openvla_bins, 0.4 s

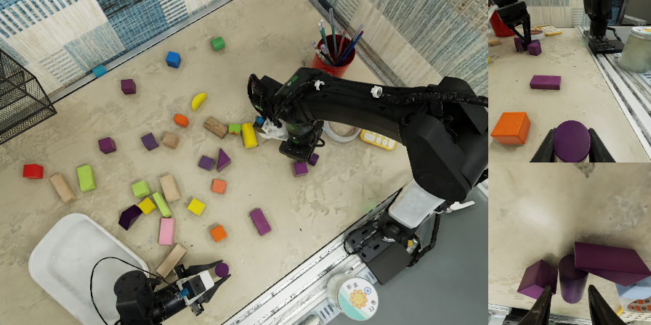R 143 -26 754, 21 38 90, 45 -86 25, 37. L -49 233 673, 85 -38 38, 48 84 -24, 30. Camera 762, 0 -26 -96

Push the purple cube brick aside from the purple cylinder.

126 129 136 128 128 128 100 128 128 128 128 128 128 74
